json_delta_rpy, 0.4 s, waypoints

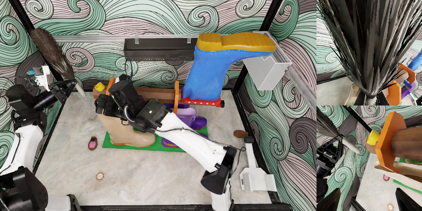R 306 138 378, 58 68 -46, 30 -70 -65, 86. L 408 289 401, 73 -68 7, -64 -65 42, 14. Camera -127 -56 888, 64 1 -77, 0 -100 -1

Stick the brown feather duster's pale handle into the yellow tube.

{"right": {"position": {"x": -3.8, "y": 3.1, "z": -1.2}, "rotation": {"roll": -0.8, "pitch": 0.1, "yaw": 0.7}, "grip": 0.93}, "left": {"position": {"x": 15.2, "y": -12.0, "z": 28.0}, "rotation": {"roll": -4.1, "pitch": -8.5, "yaw": 0.5}, "grip": 0.12}}
